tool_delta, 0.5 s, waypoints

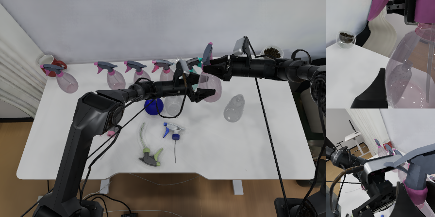R 98 569 456, -94 19 28, 33 37 87, 29. L 104 644 429, 99 12 11, 15 -35 -93, 75. Camera 850, -8 88 47, 100 10 0

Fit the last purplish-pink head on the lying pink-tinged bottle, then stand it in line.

R489487494501497501471 L500503502500501500460
